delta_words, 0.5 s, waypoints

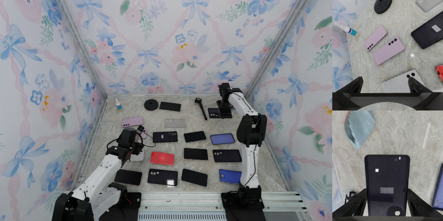R 382 803 629, 16 96 21, 5 20 -98, 76. L -196 769 400, -8 74 67, 82 43 -38, 91. Camera 885, 0 78 63, 100 0 0

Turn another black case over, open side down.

R right 25 down 64 near 32 tipnear 12 cw 5 tipright 5 close 40 L left 58 down 40 near 63 tipnear 21 ccw 35 tipright 20 open 1
